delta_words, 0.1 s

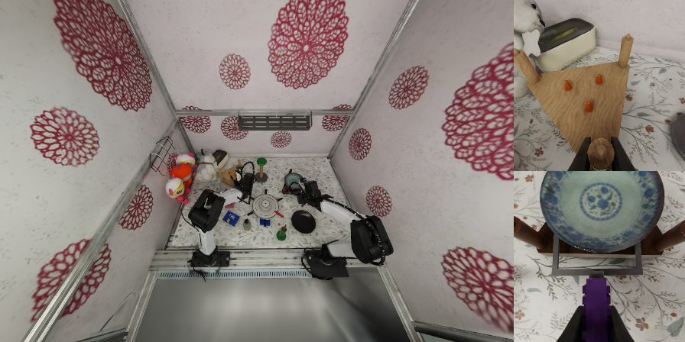R 278 815 468, -10 80 59, 99 0 17, 21. L -122 783 585, -32 45 83, 94 2 35, 18. Camera 897, 0 77 64, 100 1 0

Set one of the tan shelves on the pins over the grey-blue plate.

R right 1 down 4 near 4 tipnear 1 close 12 L left 1 up 16 tipaway 2 ccw 1 tipright 1 close 13
